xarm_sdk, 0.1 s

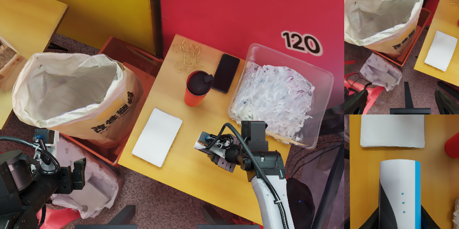R 315 -148 139, 18 44 -88, 90 -43 -3, 44. L 276 261 313, 47 0 -88, -2 -100 -1, 92. Camera 271 -10 912, 21 0 -98, 0 -100 0
right.set_servo_cartesian([314.6, -148.4, 138.6, -178.3, -28.2, 63.8])
right.set_gripper_position(409)
left.set_servo_cartesian([275.6, 261.0, 312.8, -179.2, -28.1, -1.8])
left.set_gripper_position(850)

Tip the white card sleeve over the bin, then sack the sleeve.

right.set_servo_cartesian([331.5, -164.5, 180.0, -179.7, -29.1, 55.1])
right.set_gripper_position(401)
